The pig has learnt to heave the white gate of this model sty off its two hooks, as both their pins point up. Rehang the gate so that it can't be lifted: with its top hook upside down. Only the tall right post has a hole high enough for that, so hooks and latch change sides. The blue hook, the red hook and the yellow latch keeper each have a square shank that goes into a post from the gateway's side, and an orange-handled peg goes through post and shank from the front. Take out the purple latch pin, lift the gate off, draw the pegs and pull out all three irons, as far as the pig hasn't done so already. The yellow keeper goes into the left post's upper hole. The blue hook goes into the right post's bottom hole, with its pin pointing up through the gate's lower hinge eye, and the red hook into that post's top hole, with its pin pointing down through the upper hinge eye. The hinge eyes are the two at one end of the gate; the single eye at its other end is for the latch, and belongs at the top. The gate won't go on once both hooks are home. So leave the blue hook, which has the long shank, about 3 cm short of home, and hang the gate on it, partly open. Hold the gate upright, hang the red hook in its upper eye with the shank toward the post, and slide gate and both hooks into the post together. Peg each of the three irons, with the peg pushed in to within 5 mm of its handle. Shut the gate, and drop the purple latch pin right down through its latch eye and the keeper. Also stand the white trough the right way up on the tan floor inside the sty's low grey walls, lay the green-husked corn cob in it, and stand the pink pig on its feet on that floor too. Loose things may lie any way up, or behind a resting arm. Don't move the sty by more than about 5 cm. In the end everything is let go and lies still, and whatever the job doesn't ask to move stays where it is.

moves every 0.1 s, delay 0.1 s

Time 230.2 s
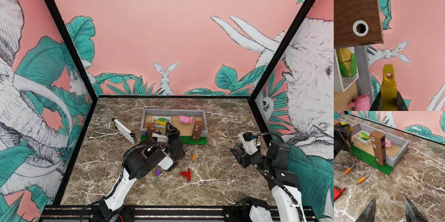C550 R579679335452552571583501555043 L503688380464497593510401501018

L497512498498498494490
L495508498497499497490
L494506498497499500490
L495506497497499502490
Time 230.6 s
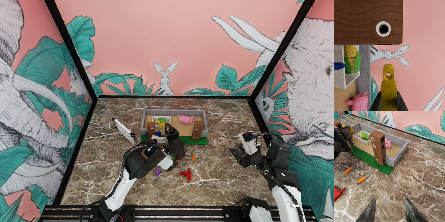C550 R579679335452552571583501555043 L502690379464500593502400501018

L497505499497499503490
L497505499497499504490
L497505499497499504490
L497505499497499504490
L498505499497499504490
L498505499497499504490
L498505499497499504490
L498504499497499503490
L498505499497499503490
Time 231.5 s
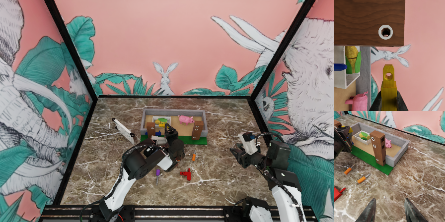C550 R579679335452552571583501555043 L502690379464500593502400501018

L498504499497499503490
L498503499498499502490
L498502499
L498501500
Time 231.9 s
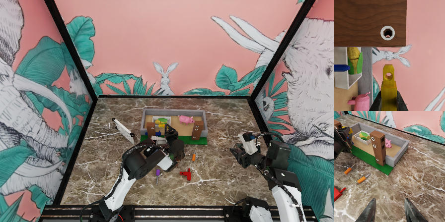C550 R579679335452552571583501555043 L502691379463501593503400502018

hold
hold
hold
hold
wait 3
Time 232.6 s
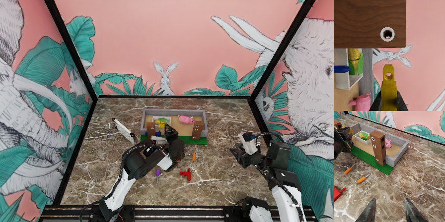C550 R579679335452552571583501555043 L502691379463501593504400503018

hold
hold
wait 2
L497500499500500501490
L494501499499499502490
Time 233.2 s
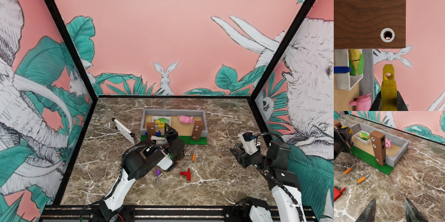C550 R579679335452552571583501555043 L501691379463501593505400503018

L494500499
L494499499500498502490
L493499499500498502490
L494499499
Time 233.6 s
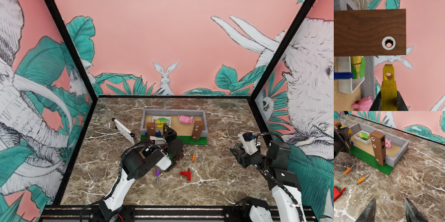C550 R579679335452552571583501555043 L499692379461502592506400504018

L495499499
L498497499
L500496500
L500496500
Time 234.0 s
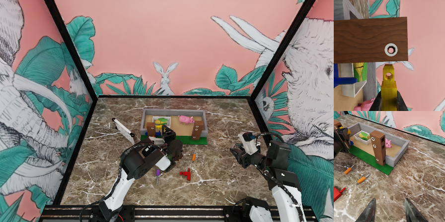C550 R579679335452552571583501555043 L498692379460502592507400505018

L501496500
L501496500
L501496500
L500496500
L500496500
L501497500
L501497500
L501498500
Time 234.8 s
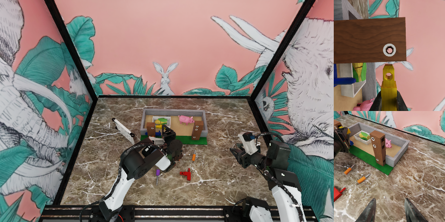C550 R579679335452552571583501555043 L498692379460502592507400505018

L501498500
L501498500
L501498500
L501498500
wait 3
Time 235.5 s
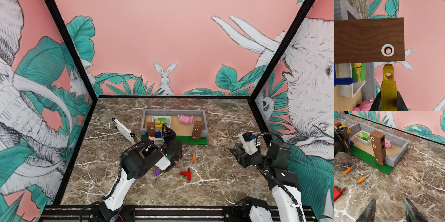C550 R579679335452552571583501555043 L498691379460501592507400504018

hold
hold
L499500500500500500509
L496500500
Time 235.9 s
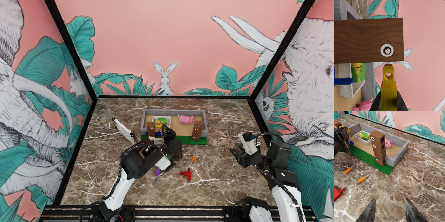C550 R579679335452552571583501555043 L498691379460501592507400504018

L494500501
L491500501500499500500
L490500501
L490499501
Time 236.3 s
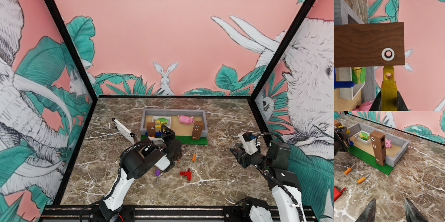C550 R579679335452552571583501555043 L496691379459501591507400504018

L490499501
L490499500
L488499500
L487499500
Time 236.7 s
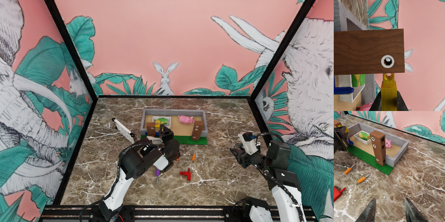C550 R579679335452552571583501555043 L494691379460501592508400504018

L489499500
L489499500
L489499499
L489499499
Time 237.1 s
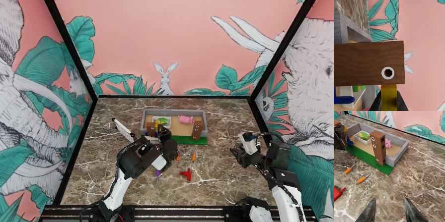C550 R579679335452552571583501555043 L491691379460501592508400505018

L492499499
L495499500
L495499500
L495499499
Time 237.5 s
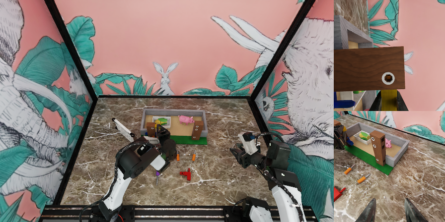C550 R579679335452552571583501555043 L491691379461501592508400505018

L495499499
L495499499
L495499500
L495499500
L496499500
L496499500
L496499500
L496499500
L496499500
L496499500
L496499500
L496499500
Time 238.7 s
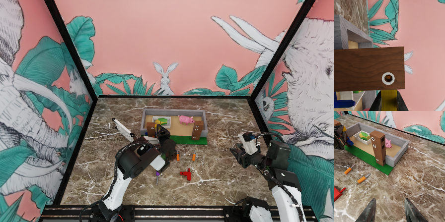C550 R579679335452552571583501555043 L491691379461501592508400504018

L496499500
L496499500
L496499500
L496499500
L496499500
L497499500
L497500500
L497500500
L498499500501498500537
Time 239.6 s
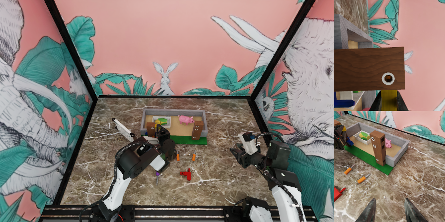C550 R579679335452552571583501555043 L491691379462501592507400504018

L499499500501498499537
L505501499500500500520
L509504499498502502500
L511505495498502502500
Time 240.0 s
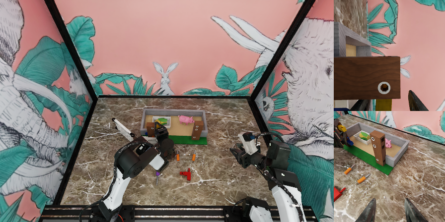C550 R579679335452552571583501555043 L488690379458500591504400502054

L512505492498502502500
L515505483498502503500
L518506476498503503500
L517507473496505507500
L518506475495508510500
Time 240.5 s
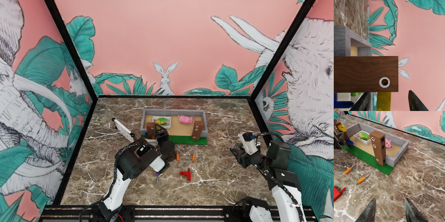C550 R579679335452552571583501555043 L488690374455500589504400502054

L517505482494512516500
L516505487493514520500
L516506492491517523500
L519506494490520525500
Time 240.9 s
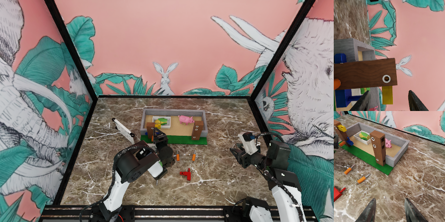C550 R579679335452552571583501555043 L486691369458500591517402508054

L520505496490522526500
L521509497489523528500
L520512498488523530500
L520514497488523530500
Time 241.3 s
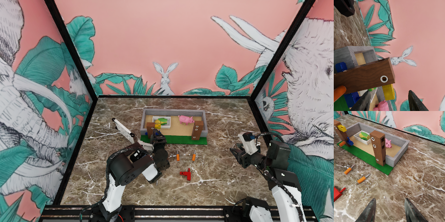C550 R579679335452552571583501555043 L485689367469500595537408511054

L521514497488523530500
L521516496488523530500
L519519495487523531500
L518523493487523531500
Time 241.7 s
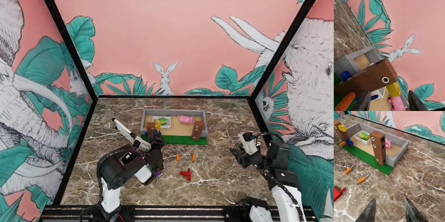C550 R579679335452552571583501555043 L484690366481502598558420513054

L516530490486523531500
L514536487486523530500
L511541485486523530500
L509542483487522529500
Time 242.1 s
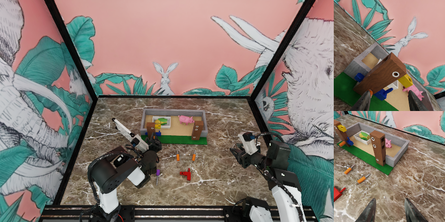C550 R579679335452552571583501555043 L482696363492509599578439512054

L510540485489522527500
L512537488490522525500
L515533498492519519500
L518531505493517515500
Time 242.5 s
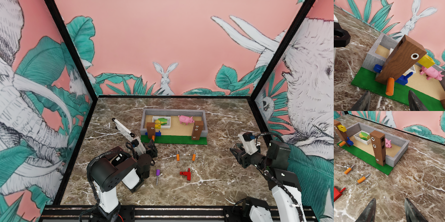C550 R579679335452552571583501555043 L478706360500518598591459508054

L522526512494515510500
L525519516496513506500
L526514517498512503500
L525516513497511503500
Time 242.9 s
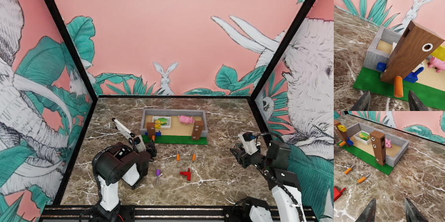C550 R579679335452552571583501555043 L479710365503521598594465504054

L522517509497510503500
L522514508497510502500
L521514508497509502500
L521513506497509502500
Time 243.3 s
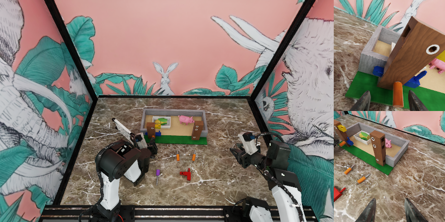C550 R579679335452552571583501555043 L479711368504521598594466503054

L521516506497509502500
L520518505496509502500
L519517504496509502500
L520514502497508502500
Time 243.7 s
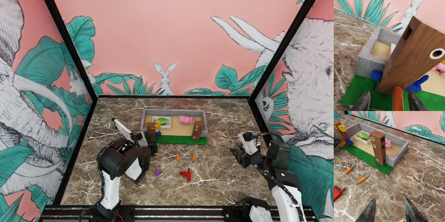C550 R579679335452552571583501555043 L480712370504521598594466503054

L520513500497508502500
L520514499497508502500
L520514498497509502500
L520514498497509502500
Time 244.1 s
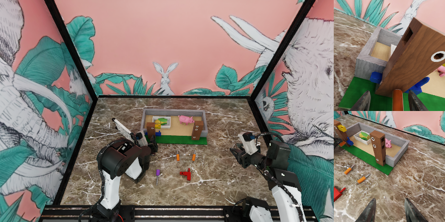C550 R579679335452552571583501555043 L480712371504521598594466503054

L520513498497509502500
L520513498497509501500
L520513498497508501500
L519513498497508501500
L519513498497508501500
L520513498497508501500
L520513498497508501500
L520513498497509501500
L520513498497509501500
L520513498497509501500
L519513498497508501500
L519513498497508501500
L519513498497508501500
L519513498497508501500
L519513498497508501500
L517510499498507501500
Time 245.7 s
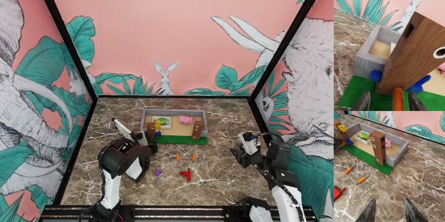C550 R579679335452552571583501555043 L480713370505522597594467502054

L515507499498506501500
L515506499498506501500
L515507499498506501500
L514507499498506501500
L515507499498506501500
L514507498498506501500
L514507498498506501500
L514507498498506501500
L514507499498506501500
L514507498498506501500
L512507498498505501500
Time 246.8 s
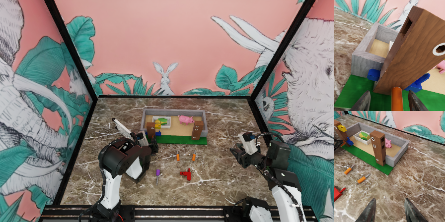C550 R579679335452552571583501555043 L481713371507522597594466501054

L511508498498504501500
L510508498498504501500
L510508498498504502500
L510507498498504501500
L510507498498504501500
L510507498498504501500
L510507498498504501500
L510507498498504501500
L508506499499503501500
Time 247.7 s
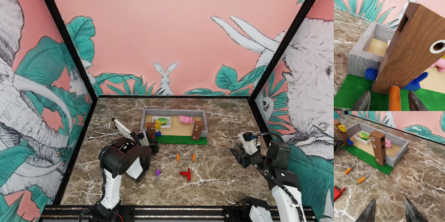C550 R579679335452552571583501555043 L483714370509523597594466499054

L505505499
L502503500
hold
hold
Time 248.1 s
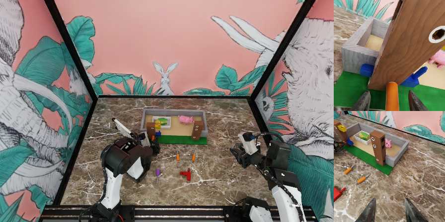C550 R579679335452552571583501555043 L484715370510524597594467498054

hold
L502499500
L502499499
L502499499501501500500
L502499499
hold
L501497500
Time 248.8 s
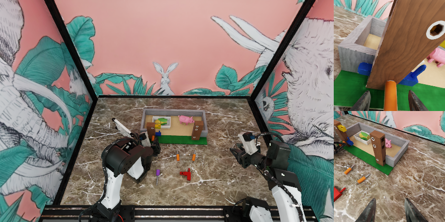C550 R579679335452552571583501555043 L485716370511524596595468497054

L500497500
L500497501
L500497501
L500497501
L500497501
L500497501
L500497501
L500497501
L500497501
L500497501
L500498500
hold
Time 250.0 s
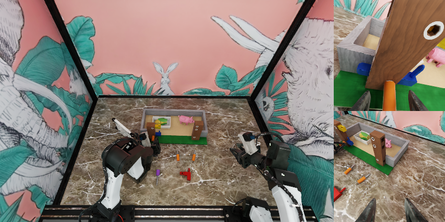C550 R579679335452552571583501555043 L485715370511523597595467497054

hold
hold
hold
L499500500500500500460
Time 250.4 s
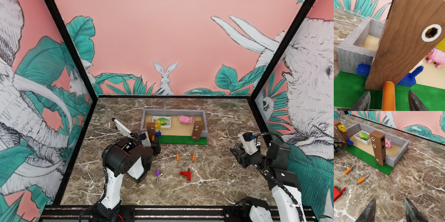C550 R579679335452552571583501555043 L485715370511523597594467497054

L499500500500500500460
L499500500500500500465
L499500500500500500484
L499500500500500500485
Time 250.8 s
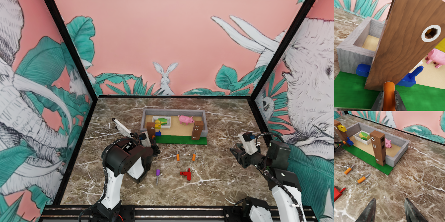C550 R579679335452552571583501555043 L485715370511523597594467497015

L499501500500500500486
L500500499500501500486
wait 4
L501501496
L501500493
L500500492
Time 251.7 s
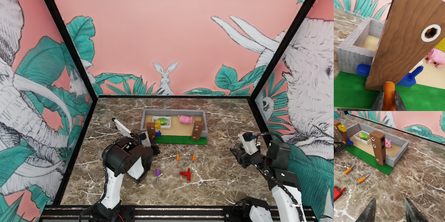C550 R579679335452552571583501555043 L485715370512522597594467496015

L499501491
L499500490
L499500491
L499500490
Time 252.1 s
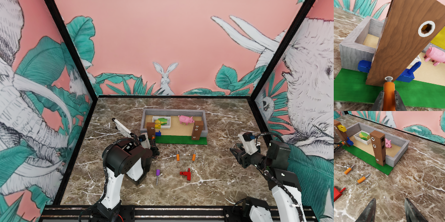C550 R579679335452552571583501555043 L485715367513522597594467495015

L499500490
L499500490
L499500490
L499500490
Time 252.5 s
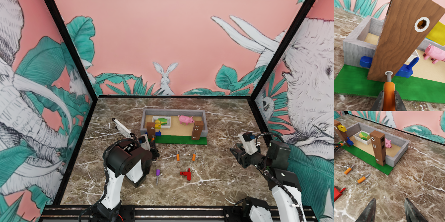C550 R579679335452552571583501555043 L485715365513522597594468495015

L499500490
L499500490
L499500489
L499499491
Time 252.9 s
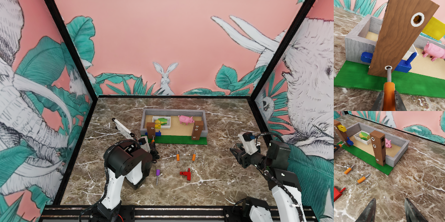C550 R579679335452552571583501555043 L485716362514523596595469494015

L498497495500497499490
L496495499500496498490
L495495500500496498490
L495495500500496498490
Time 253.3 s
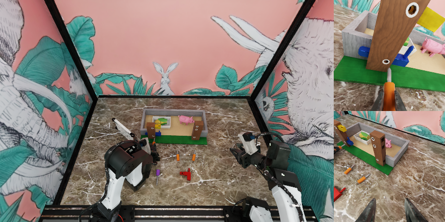C550 R579679335452552571583501555043 L486716361515523596595469493015

L494497500500496499490
L494497500500496499490
L494497499500496499490
L494498499500496499490
L494497499500496499490
L494497500500496499490
L494497500500496499490
L494497500500496499490
L494497500500496499490
L494497500500496499490
L495498499500496499490
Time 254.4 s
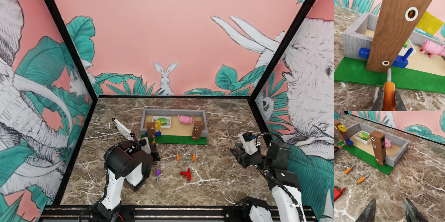C550 R579679335452552571583501555043 L486715361514523596594468494015

L496500499
L498502499
L499503499
L500503499
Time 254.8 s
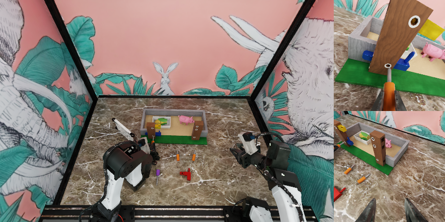C550 R579679335452552571583501555043 L485714361512522597594467496015

L500502499
L500502499
L500503499
L500502499
L500502499
L500502499
L500501496
L500501493499501500490
L501492490498501495490
L501483489498501490490
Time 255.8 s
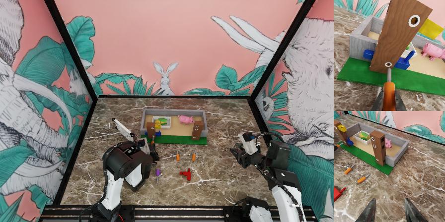C550 R579679335452552571583501555043 L484714360512523597594466496015

L502470490497501484490
L502468491496501480490
L502472491493502480490
L502480492490503481490
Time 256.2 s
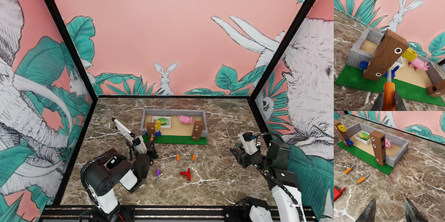C550 R579679335452552571583501555043 L484697358516514598584446494015

L502493496489504486490
L502501501489504489490
L503510506490503495490
L505508509493503497490
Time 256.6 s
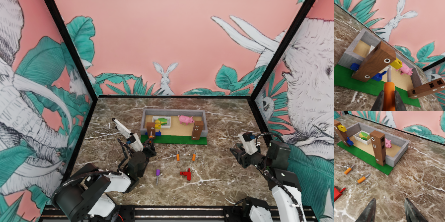C550 R579679335452552571583501555043 L483693357519519596576435497015

L507502508496503498490
L506500506498502499490
L505501505
L505500505
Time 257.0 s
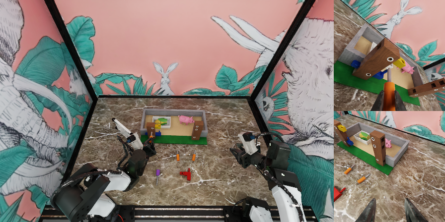C550 R579679335452552571583501555043 L484693357520521596575434498015

L505500505
L505499505
L505499505
L505499505
L505499505
L505499505
L505499505
L505499505
L504500504
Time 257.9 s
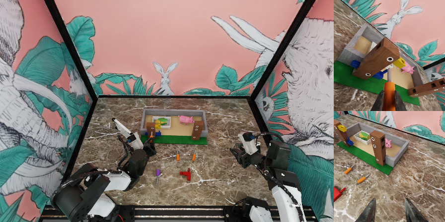C550 R579679335452552571583501555043 L485693358521520596575434498015

L501502502
L500502500
hold
hold
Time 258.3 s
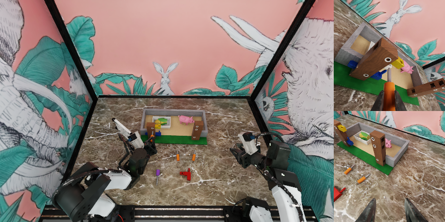C550 R579679335452552571583501555043 L485693358522521595575434498015

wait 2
L499500503
L499500506
L498499508
L499499509
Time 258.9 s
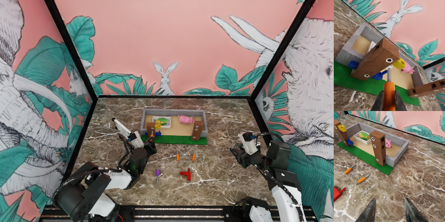C550 R579679335452552571583501555043 L485693360521522595575434498015

L500498506
L501499503
hold
hold
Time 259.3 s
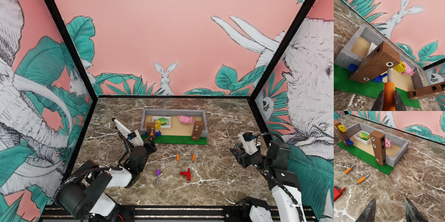C550 R579679335452552571583501555043 L485693361522521595575433498015

hold
L500500504
L500500506
L500500505
L500499502
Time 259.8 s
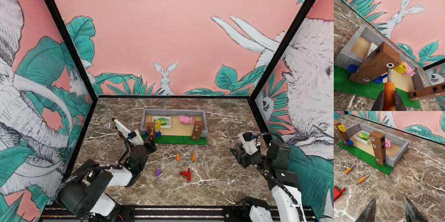C550 R579679335452552571583501555043 L485693362521522595575433499015

hold
hold
L500498501
L500498501
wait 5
